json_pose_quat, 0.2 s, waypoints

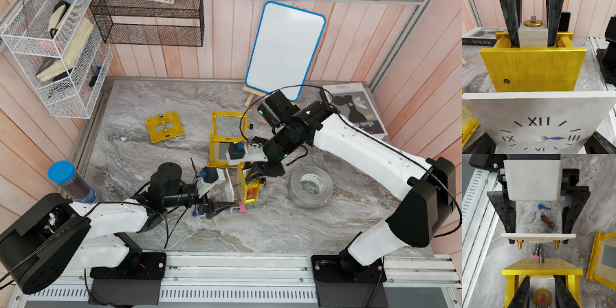R 198 -16 202, -15 56 -81, 97 26 0, 20. L 180 36 130, 24 -93 -26, -97 -25 0, 80. Camera -151 41 839, 54 -2 -84, 1 -100 2
{"right": {"position": [0.198, -0.016, 0.202], "rotation": [0.242, -0.580, -0.755, -0.185], "gripper": 0.020}, "left": {"position": [0.180, 0.036, 0.130], "rotation": [0.372, 0.629, -0.486, 0.479], "gripper": 0.080}}

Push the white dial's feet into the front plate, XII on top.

{"right": {"gripper": 0.000}, "left": {"position": [0.184, 0.030, 0.139], "rotation": [0.373, 0.620, -0.481, 0.495], "gripper": 0.039}}
